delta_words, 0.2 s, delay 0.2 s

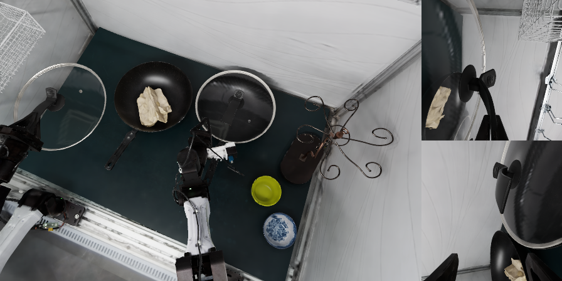R -12 745 278, 25 25 94, 6 96 -27, 72. L -513 647 278, 18 16 97, -1 -99 16, 5. Camera 939, 0 95 30, 100 0 0

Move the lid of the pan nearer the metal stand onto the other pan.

R right 33 up 2 near 7 tipaway 3 cw 7 tipleft 4 close 1 L up 12 away 1 tipaway 3 tipright 1 close 5
